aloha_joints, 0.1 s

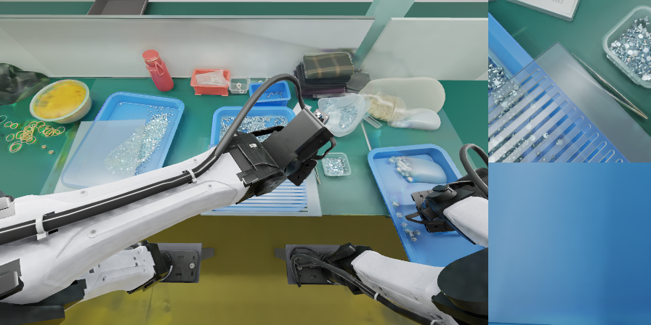R joints -56 84 33 -5 18 24, 142 -527 30, 6 -62 -79, -100 -9 0, 56. L joints -57 92 68 -25 -6 -13, 253 -127 151, 45 -49 -75, -68 -73 7, 0. Camera 52 2 559, 41 1 -91, 1 -100 0
[-1.002, 1.614, 1.189, -0.437, -0.109, -0.233, 0.00, -0.974, 1.465, 0.571, -0.082, 0.315, 0.411, 0.61]

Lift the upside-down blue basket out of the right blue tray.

[-1.051, 1.723, 1.263, -0.339, -0.106, -0.191, 0.00, -0.989, 1.490, 0.585, -0.082, 0.295, 0.385, 0.61]
